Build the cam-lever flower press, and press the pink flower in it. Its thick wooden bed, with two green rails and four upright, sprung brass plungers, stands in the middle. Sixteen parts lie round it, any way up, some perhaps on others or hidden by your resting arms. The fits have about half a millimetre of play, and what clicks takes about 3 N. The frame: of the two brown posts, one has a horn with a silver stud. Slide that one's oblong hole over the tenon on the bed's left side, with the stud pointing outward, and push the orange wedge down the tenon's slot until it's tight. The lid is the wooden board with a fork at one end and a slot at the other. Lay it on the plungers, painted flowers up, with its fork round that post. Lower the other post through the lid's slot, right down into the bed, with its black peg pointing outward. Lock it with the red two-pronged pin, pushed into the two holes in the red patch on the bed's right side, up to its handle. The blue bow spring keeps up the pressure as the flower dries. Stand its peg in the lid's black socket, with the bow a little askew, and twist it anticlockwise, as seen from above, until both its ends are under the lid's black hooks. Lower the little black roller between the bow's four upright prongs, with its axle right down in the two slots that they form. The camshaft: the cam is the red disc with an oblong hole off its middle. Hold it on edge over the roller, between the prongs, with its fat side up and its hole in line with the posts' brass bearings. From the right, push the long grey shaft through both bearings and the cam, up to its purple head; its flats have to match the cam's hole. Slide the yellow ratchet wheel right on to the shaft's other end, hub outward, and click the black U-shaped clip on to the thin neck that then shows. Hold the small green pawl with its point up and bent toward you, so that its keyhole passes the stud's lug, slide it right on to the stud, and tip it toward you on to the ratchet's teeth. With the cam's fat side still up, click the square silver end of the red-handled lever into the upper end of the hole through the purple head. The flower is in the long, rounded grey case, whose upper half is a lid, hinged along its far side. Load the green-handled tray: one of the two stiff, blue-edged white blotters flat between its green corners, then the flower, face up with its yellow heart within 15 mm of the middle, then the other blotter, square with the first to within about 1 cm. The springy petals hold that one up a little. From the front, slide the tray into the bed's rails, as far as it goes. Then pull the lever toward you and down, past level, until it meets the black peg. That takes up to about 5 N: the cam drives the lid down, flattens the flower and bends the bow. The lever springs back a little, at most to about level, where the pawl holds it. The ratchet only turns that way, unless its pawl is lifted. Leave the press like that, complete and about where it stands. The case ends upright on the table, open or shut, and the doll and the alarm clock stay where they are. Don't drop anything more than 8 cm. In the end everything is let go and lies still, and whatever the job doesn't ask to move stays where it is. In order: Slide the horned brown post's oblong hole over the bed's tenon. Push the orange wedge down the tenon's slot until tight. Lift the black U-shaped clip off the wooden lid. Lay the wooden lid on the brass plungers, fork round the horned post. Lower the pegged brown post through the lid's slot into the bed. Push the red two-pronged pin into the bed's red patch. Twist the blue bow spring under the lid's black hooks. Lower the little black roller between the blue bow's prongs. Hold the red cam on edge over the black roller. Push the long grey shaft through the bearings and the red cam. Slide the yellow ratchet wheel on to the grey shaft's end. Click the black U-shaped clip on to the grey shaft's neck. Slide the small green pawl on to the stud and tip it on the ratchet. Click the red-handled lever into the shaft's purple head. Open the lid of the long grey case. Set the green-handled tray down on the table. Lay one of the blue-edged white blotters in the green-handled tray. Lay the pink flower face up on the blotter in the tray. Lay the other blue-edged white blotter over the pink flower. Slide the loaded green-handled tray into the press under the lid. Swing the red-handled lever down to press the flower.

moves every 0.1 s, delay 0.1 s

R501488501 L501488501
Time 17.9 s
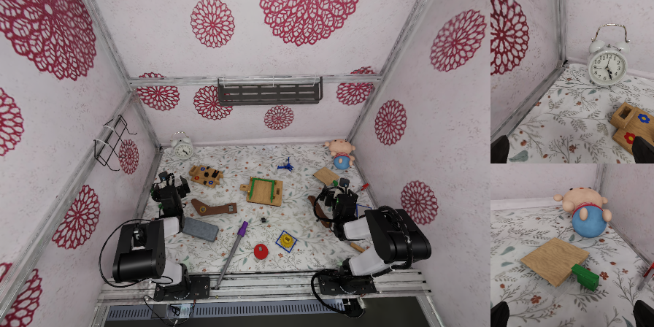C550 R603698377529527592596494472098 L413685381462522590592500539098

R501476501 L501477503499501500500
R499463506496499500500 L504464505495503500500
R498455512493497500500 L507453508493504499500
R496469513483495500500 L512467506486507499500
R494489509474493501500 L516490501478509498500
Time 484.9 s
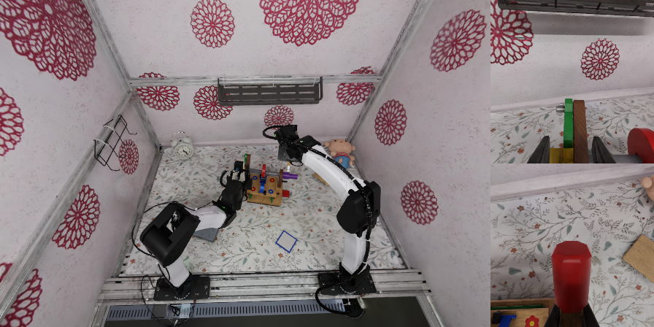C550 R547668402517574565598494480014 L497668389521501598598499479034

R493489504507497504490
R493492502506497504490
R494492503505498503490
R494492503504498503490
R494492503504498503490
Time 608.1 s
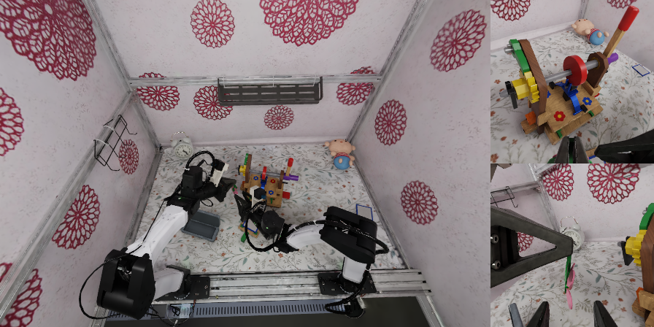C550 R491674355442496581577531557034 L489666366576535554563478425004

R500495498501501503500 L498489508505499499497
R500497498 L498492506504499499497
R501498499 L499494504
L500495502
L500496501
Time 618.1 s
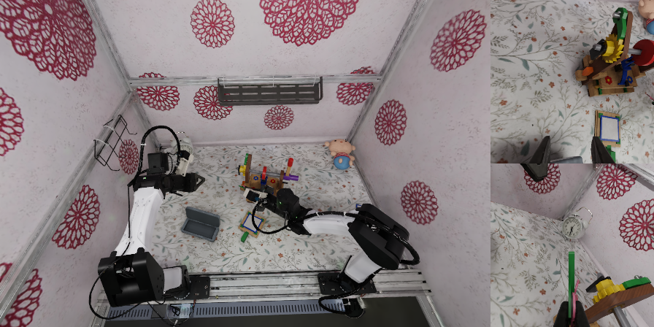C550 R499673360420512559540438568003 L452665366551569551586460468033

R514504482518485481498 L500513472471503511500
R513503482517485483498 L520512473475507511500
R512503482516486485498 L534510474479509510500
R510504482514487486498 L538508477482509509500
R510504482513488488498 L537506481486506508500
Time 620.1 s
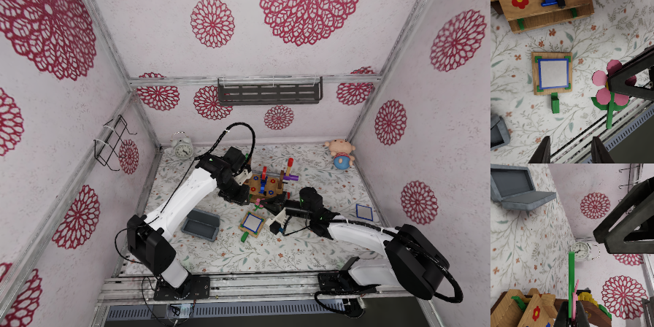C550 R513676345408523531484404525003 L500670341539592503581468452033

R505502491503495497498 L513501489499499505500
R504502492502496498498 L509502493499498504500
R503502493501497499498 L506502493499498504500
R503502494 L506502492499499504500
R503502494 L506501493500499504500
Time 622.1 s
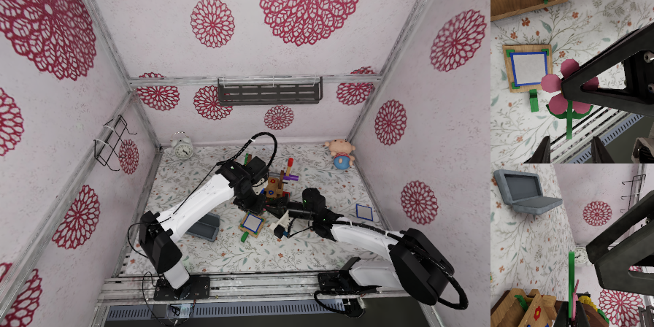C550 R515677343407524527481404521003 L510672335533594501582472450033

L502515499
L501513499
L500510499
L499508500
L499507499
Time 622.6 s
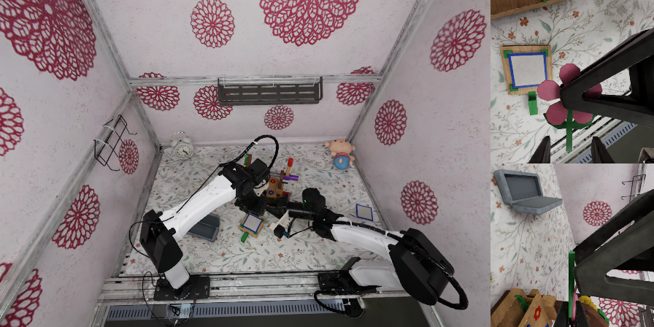C550 R515677343407524527481404521003 L511674335533594501582472450033

L498507499
L499506499
L499504499
hold
hold
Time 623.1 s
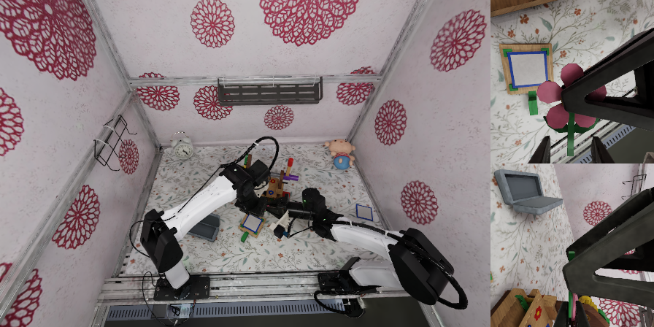C550 R515677343407524527481404521003 L511676334531595500583473451033

hold
hold
hold
L500499500500500500467
L500499500500500500467
L500499500500500500487
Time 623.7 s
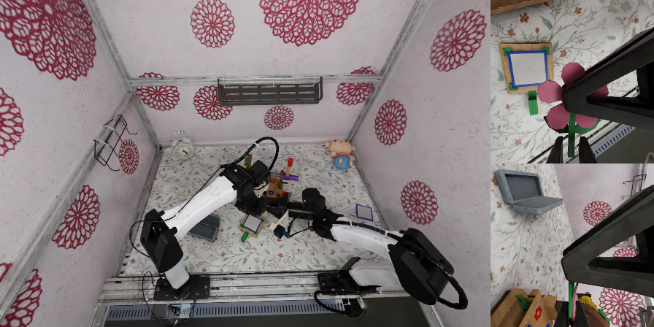C550 R515677343407524527481404521003 L511677334532595500583472451004

hold
hold
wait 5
R500499500500500500526
R500499500500500500526
R500499500500500500518
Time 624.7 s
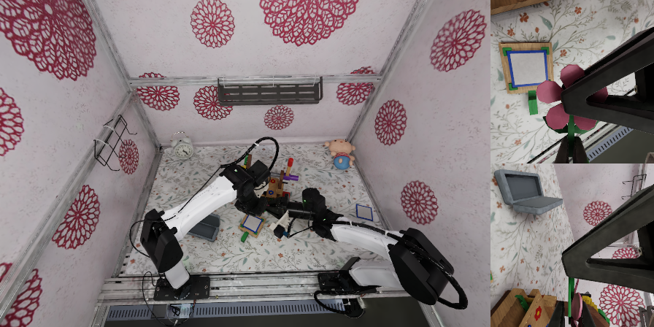C550 R515677343407524527481404521027 L510677334531595500583473451004

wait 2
L501499500
R508497497
R515496495
R519494493
R514499491
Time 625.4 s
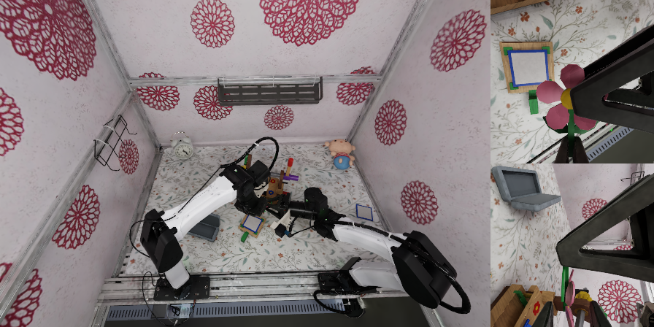C550 R518674344407523530483403520027 L510677334531595500583473451004

R511505489498498498500
R510509489497497497500
R512507490498498498500
R512505490498498498500
R510506490498497498500
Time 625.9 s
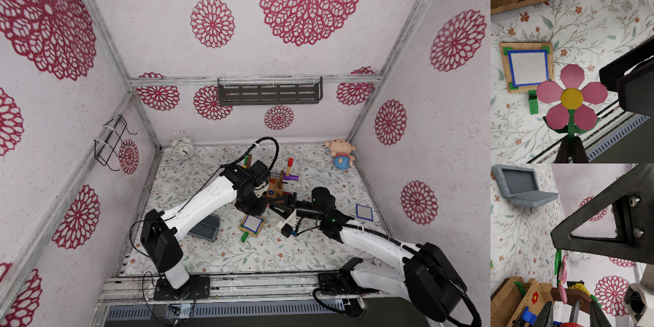C550 R522672343408523530483404520027 L510676334531595500583473451004

R510506490498497498500
R509506490498497499500
R507507491499497499500
R504507492499497499500
R502508493499497499500
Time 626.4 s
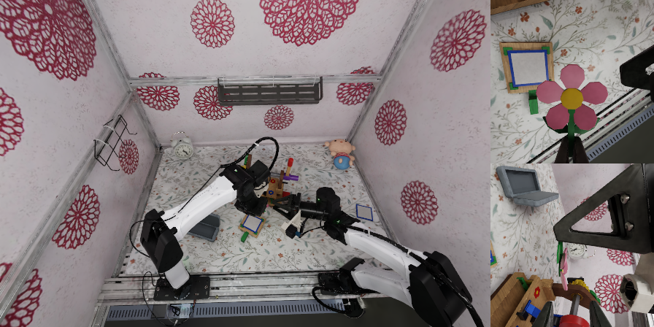C550 R525672342407523530482404520027 L510676334531595500583473451004

R501507493
R501507494
R501506494
R501505495
R501503497
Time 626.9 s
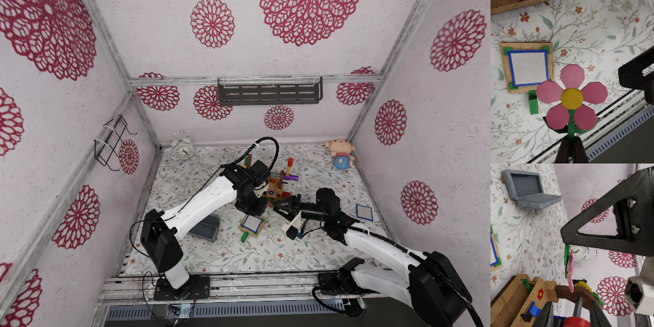C550 R525674340407524528481404521027 L510676334531595500583473451004

hold
hold
hold
hold
R504502504497504498540
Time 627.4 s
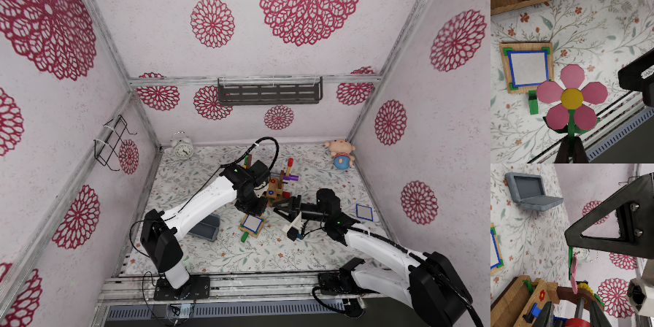C550 R525674340407524527481404521027 L510676334531595500583473451004

R508504508495508496540
R514507513492514494540
R519508518489518492530
R523509521488521491521
R527509522487523490507
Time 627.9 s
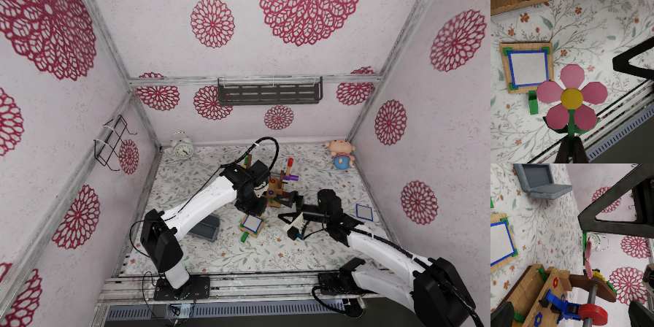C550 R530677342413534536477408531095 L510676334531595500583473451004

R530510522487524489500 L498508505502502501497
R534511523486524488500 L495517509504505502497
R536511524487524488500 L492531512506510504497
R538511524487523488500 L489542512507515506497
R529510517490517491500 L490534512507513505497
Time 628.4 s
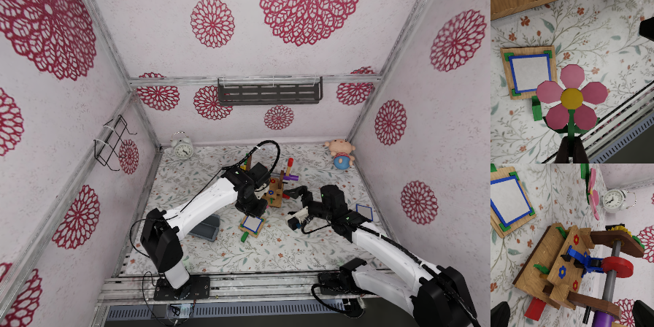C550 R542681350431551551476417550096 L509683336529596501580477444004

R530510517490517491500 L489535514508514505497
R532510517490517490500 L488538514509516506497
R528506517492515492500 L487536511507514506497
R532505519492515491500 L485538510507516506497
R536507519491516490500 L484539511508517506497
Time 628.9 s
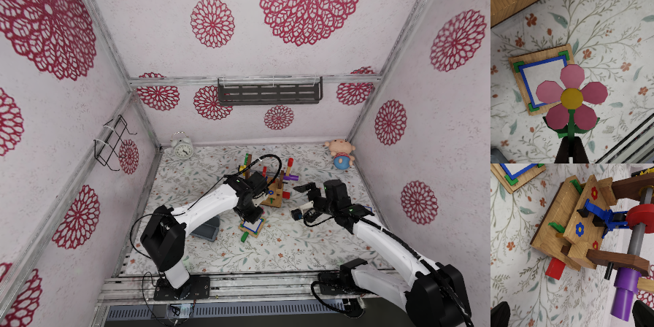C550 R553686355447564556477426564096 L506695338523597505570487430004

R532506518492514491500 L485536509506515506497
R534506517492513491500 L485533508506514506497
R536508516491513491500 L487531507506513505497
R537507517491512491500 L486530505505512505497
R538508516491512491500 L487526504503509504497
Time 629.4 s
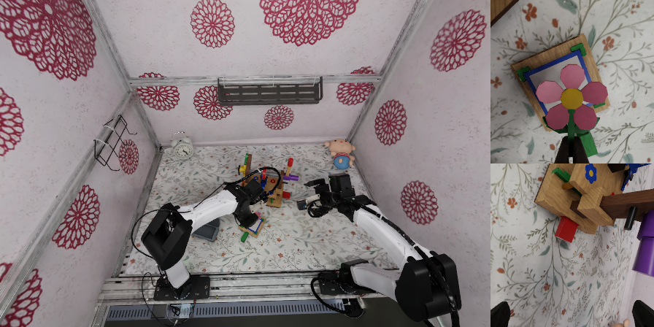C550 R567689362465575556484437576096 L501707340518598508558496419004

R540508515490511491500 L491522504502507503497
R541509514490511491500 L492520503501505503497
R543510512489511492500 L492521501500504503497
R543511509489510492500 L492521500500503503497
R544511507488510492500 L491521499499502502497
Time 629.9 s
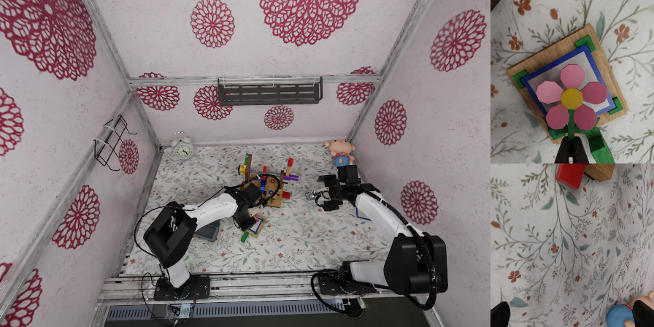C550 R584693367480585549492448585096 L500713341517598510553500415004

R544512504488510493500 L492516499
R544512502487510493500 L493512499
R545513500486509494500 L493509499
R531509499489506495500 L493509498
R531509496489506496500 L492509497
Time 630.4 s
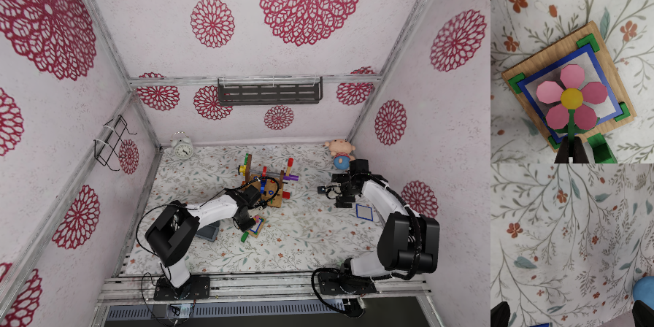C550 R601698369492592539503461592096 L500715342518598511552500415004

R534510493488506496500 L491509497498500503497
R541513493486508496500 L492508497498500503497
R533511494489506496500 L495504498
R531511491488505497500 L498502499
R533511487487506498500
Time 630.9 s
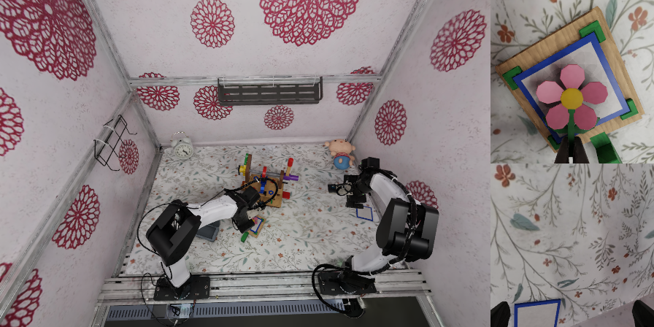C550 R614702367498596529511471595096 L498717341516598509552500415004

R539513487485507498500
R531512487488506498500
R527512484487504499500
R525511482487504500500
R526511483487504501500
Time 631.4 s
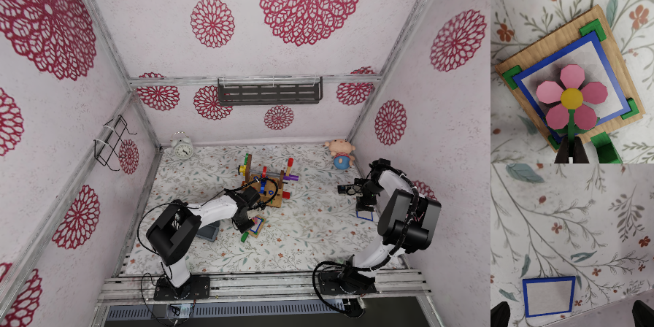C550 R626705364501598518520483597096 L498717341515598509552500415004

R525511483488504501500
R517508485489502500500
R512507487490501500500
R510506488491501501500
R509506489492501501500
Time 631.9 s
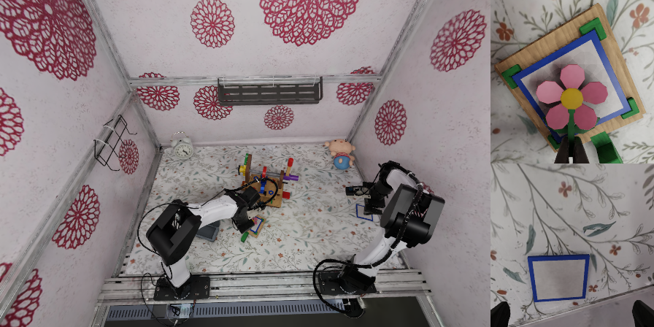C550 R634708360501600510525490596096 L498717341515598509552500415004

R509506489492501501500
R508506489492501501500
R508505490492500501500
R507505490492500501500
R506505491493500501500
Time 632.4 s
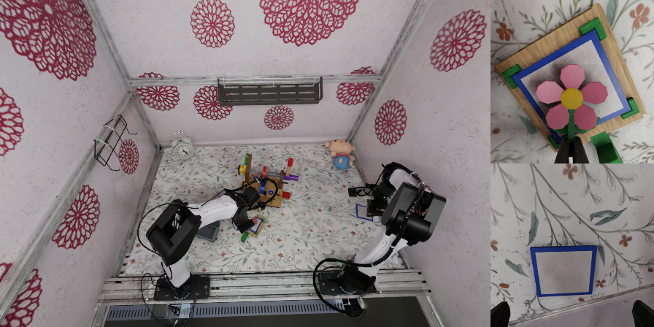C550 R637709358501600506528494596096 L498717341515598509552500415004

R503504492494500501500
R501504493494500501500
R500503494495499501500
R500503495495499501500
R500503495495499501500
R500503495495499501500
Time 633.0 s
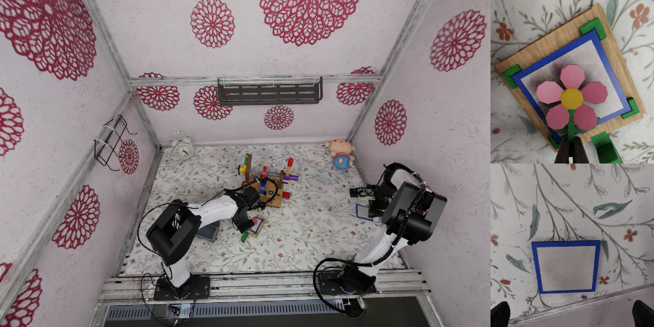C550 R638710357500600504528496596096 L498717341515598509552500415004

R500503495495499501500
R499502496497500500500
R499500497
hold
hold
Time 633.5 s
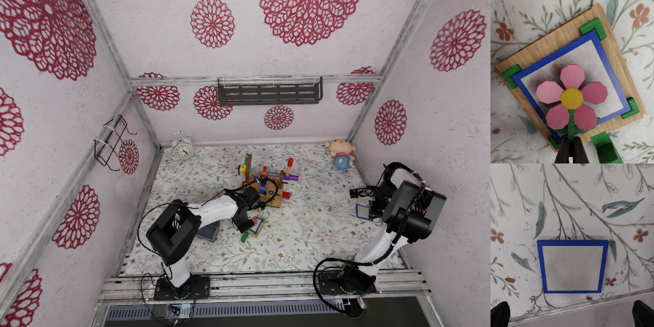C550 R638710356500600500528500596096 L498717341515598509552500415004

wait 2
L501500500500500499497
L501501499499501498497
L501505499
L500508499
L501508498
L500507497
L500505497
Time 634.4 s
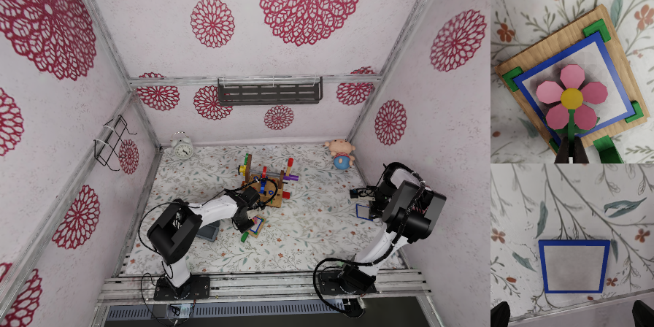C550 R638710356500600500528500596096 L498718341515598509553500415004

L500504497
L500504496
R501499501 L500505496
R501499501 L500504496
R501499502 L501502498
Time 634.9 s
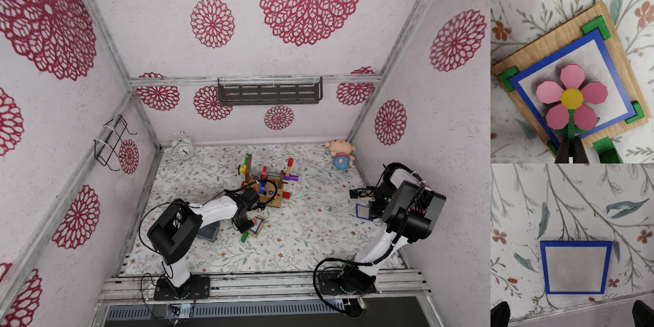C550 R638711356500600500528500596096 L497719341516598509552499415004

R501499502
hold
hold
hold
hold
L499500500500500500514
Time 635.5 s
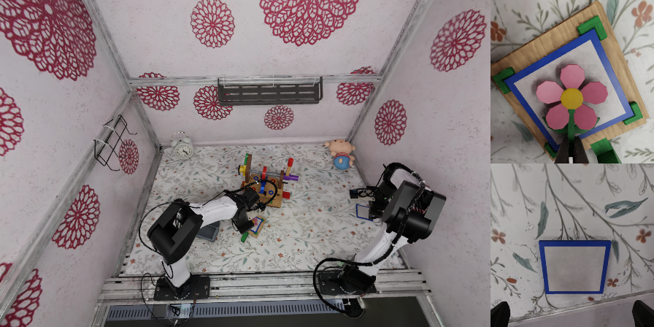C550 R638711356500600500528500596096 L498719341516598508552499414004

L499500500500500500514
L500500500500500500511
hold
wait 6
R500508502
R500515503
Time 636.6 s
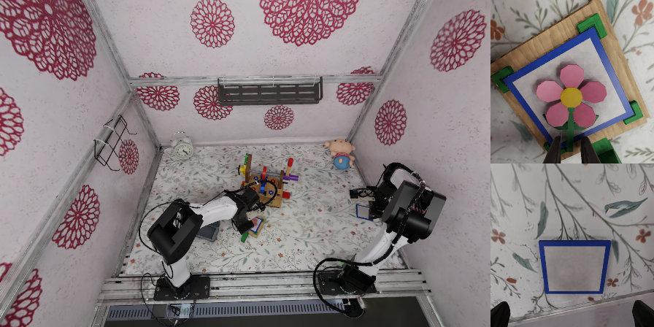C550 R638711356500600501528499596096 L498719340516598508552499414017

R500520502501500501500
R498524499
R497526496498500503500
R496526497498499503500
R495523496497499503500
